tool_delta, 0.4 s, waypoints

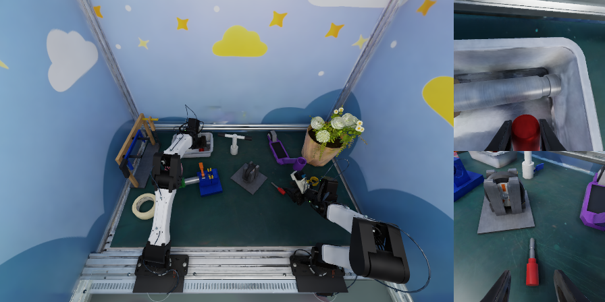R 296 781 449, -56 48 68, 77 0 64, 44. L -149 820 752, 15 83 54, 99 -16 -2, 31. Camera 870, 0 76 65, 100 0 0

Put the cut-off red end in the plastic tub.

R500500500500500500499 L500500500500500500515
